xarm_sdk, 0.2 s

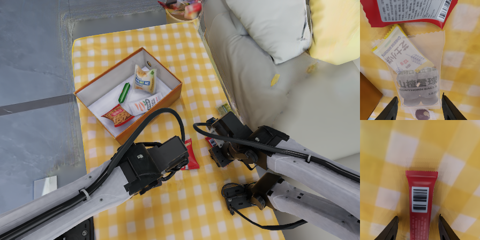R 154 -230 15, 12 4 -99, 35 -94 1, 53. L 143 24 59, 12 2 -99, -99 -9 -12, 55. Camera 90 -17 612, 32 -15 -93, -19 -98 9
right.set_servo_cartesian([154.1, -229.5, 14.5, 179.7, -7.0, 20.4])
right.set_gripper_position(490)
left.set_servo_cartesian([143.2, 24.1, 58.8, -172.8, 0.7, -84.8])
left.set_gripper_position(512)

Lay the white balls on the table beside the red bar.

right.set_servo_cartesian([159.0, -227.7, 29.1, 179.7, -8.3, 20.3])
right.set_gripper_position(499)
left.set_servo_cartesian([143.4, 33.1, 60.8, -173.1, 1.2, -85.2])
left.set_gripper_position(473)
